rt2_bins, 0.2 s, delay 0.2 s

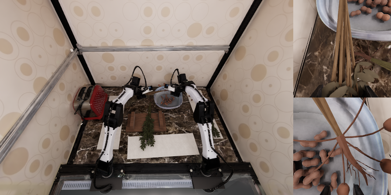R 596 -169 94, 46 32 -83, 88 -28 38, 30. L 560 76 112, 44 -47 -76, -90 -23 -38, 51. Camera -127 67 896, 64 -1 -77, -1 -100 0

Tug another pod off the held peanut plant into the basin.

0 128 129 127 128 128 129 202 128 128 128 128 128 128 222
